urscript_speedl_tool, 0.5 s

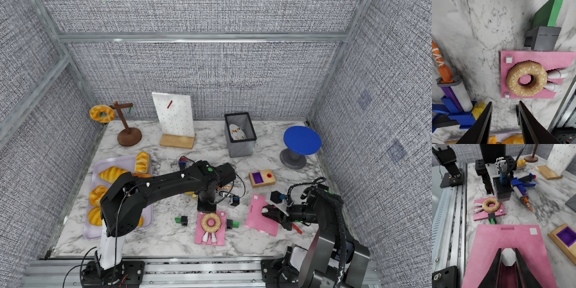R 180 760 302, -81 53 27, 31 0 95, 20. L -30 808 339, 0 100 1, -7 1 -100, 40. Camera 878, 0 78 63, 100 0 0

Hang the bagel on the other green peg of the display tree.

speedl(in_tool([0.000, 0.001, 0.000, 0.00, 0.00, 0.00]), a=5) # right
rq_move(255) # right
speedl(in_tool([0.021, 0.013, 0.008, 0.00, 0.01, 0.01]), a=5) # left
rq_move(146) # left
